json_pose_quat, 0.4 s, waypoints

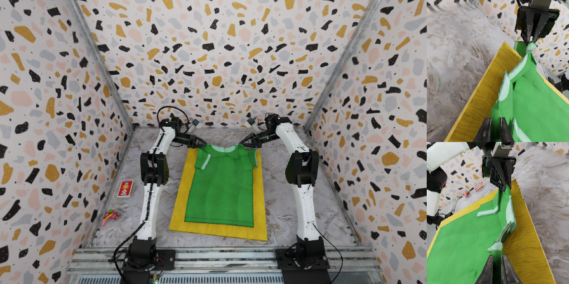R 477 -98 166, -7 93 -35, 82 -14 -55, 10. L 511 93 125, -5 -95 -31, -77 -16 61, 11. Camera -124 60 878, 65 -2 -76, -1 -100 1
{"right": {"position": [0.477, -0.098, 0.166], "rotation": [0.516, -0.717, -0.403, -0.239], "gripper": 0.010}, "left": {"position": [0.511, 0.093, 0.125], "rotation": [0.538, 0.725, -0.362, 0.232], "gripper": 0.011}}

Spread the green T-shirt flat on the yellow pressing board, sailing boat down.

{"right": {"position": [0.492, -0.106, 0.117], "rotation": [0.579, -0.744, -0.293, -0.161], "gripper": 0.000}, "left": {"position": [0.508, 0.107, 0.108], "rotation": [0.540, 0.733, -0.353, 0.217], "gripper": 0.000}}
